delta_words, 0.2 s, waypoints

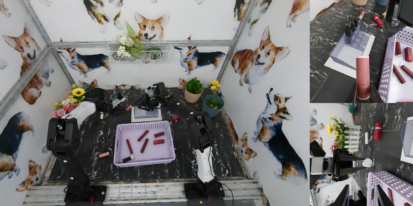R -104 695 560, -89 44 13, 45 89 6, 40. L -191 747 559, 77 58 27, 42 -15 -90, 18. Camera 889, 0 77 64, 100 0 0

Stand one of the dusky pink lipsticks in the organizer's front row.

R left 6 up 3 away 7 tipaway 3 open 1 L right 3 up 20 away 1 tipaway 3 cw 1 tipright 1 close 14
